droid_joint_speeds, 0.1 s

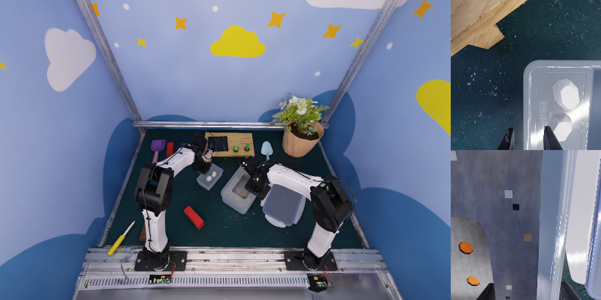R joints 37 104 72 -53 2 72, 279 -101 54, 9 1 -100, -58 -81 -6, 51. L joints -18 114 83 -42 6 18, 411 153 55, 25 -18 -95, -57 -82 0, 22. Camera -121 65 880, 63 -2 -78, -1 -100 2

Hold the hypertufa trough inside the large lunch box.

[0.00, 0.02, 0.03, -0.03, 0.01, 0.00, 0.47, 0.00, 0.00, 0.00, 0.00, 0.00, 0.00, 0.76]
